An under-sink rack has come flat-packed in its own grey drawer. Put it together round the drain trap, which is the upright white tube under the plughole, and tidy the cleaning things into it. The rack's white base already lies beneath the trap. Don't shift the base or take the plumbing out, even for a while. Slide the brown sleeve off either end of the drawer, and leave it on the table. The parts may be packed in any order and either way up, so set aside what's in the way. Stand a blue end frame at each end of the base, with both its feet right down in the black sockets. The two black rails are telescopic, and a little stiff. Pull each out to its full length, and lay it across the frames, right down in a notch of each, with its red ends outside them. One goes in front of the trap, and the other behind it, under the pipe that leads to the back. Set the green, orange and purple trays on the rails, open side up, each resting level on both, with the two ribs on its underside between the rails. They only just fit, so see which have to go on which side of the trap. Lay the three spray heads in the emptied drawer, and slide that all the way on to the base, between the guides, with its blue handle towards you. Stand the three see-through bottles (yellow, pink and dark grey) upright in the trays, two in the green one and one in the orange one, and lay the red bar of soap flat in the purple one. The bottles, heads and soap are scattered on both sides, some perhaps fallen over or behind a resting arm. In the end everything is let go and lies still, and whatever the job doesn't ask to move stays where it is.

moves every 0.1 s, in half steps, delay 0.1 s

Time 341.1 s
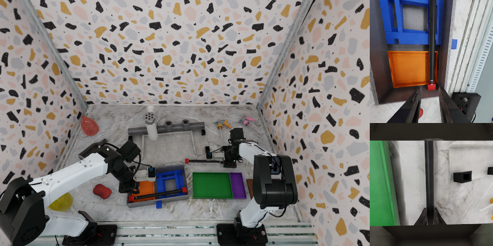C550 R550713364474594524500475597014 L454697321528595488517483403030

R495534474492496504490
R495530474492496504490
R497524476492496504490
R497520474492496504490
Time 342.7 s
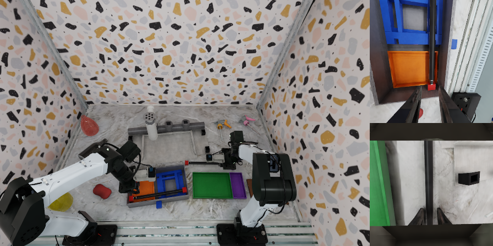C550 R550717364472593525499474596027 L454697321528595488517483403030

R501510482492500498500
R501510482492500498500
R501510482492500498500
R501510482490500499500
R501488482490500499500 L510526497
R501464480490500499500 L520556495
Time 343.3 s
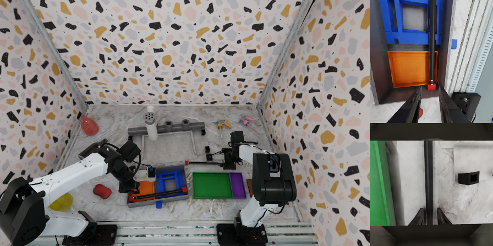C550 R550717364471593525499474596027 L454697321528595488517483403030

R501460482492500498500 L522554499
R502436498 L526554507504498496500
R503414518508500498500 L531548516510496493500
R502422528512500497500 L531550514508496494500
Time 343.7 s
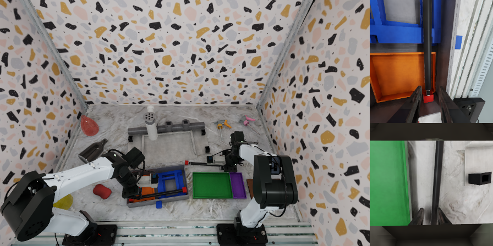C550 R550714358471594516499483599028 L456706318526595485516480403030

R502440528514500497500 L529546512508496496500
R503464522510500497500 L523526519508496494500
R503472522510500497500 L517510519508496494500
R502472528512500497500 L513500517508496496500
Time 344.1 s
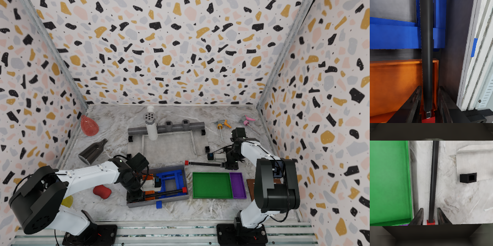C550 R550709358471594516499483599028 L458713318527595486516481403030

R502472532514500497500 L509498514506496498500
R502474530514502497500 L507500514504496498500
R503480522512500497500 L505500512
R503488514508500498500 L505500512
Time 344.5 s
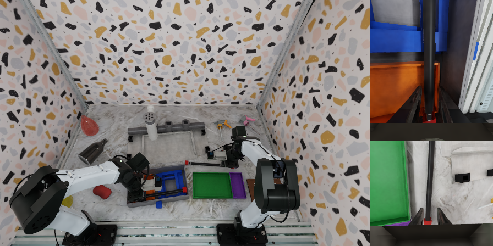C550 R550707360471594518499480598028 L459713318528595487517482403030

R503494510 L505498510
R502500506 L502498508504500500470
L502498506502500500470
L500498506502500500487
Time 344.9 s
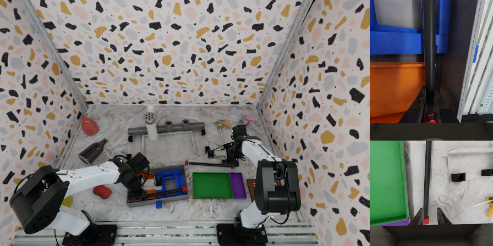C550 R550706361472594521499478598028 L459713319528595487517482403014

L500498506502500500487
L500498504502500500487
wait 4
L500480502
L500464502
L500452502
L502458502
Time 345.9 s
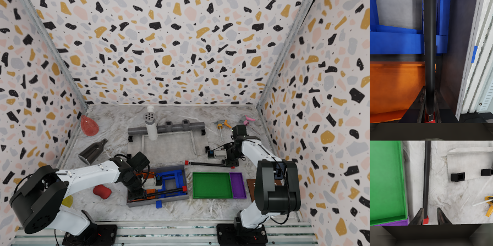C550 R550706361472594521499478598028 L460712319528595488517483403014

L500460494
L499464490
L499464490
L499464490
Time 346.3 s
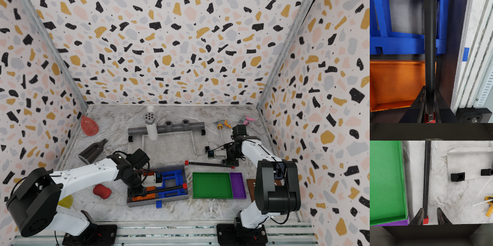C550 R550706361472594521499478598028 L460707320527596489518484403014

L499466490
L499468490
L499468490
L499472490
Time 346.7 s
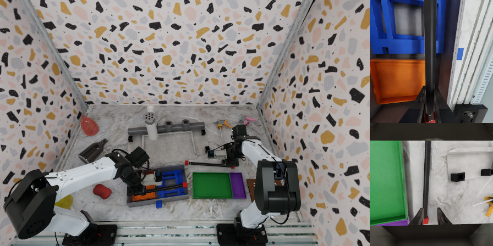C550 R550706361472594521499478598028 L460704321527596489518484403014

L499478490
L499482488
L499486488
L499486490
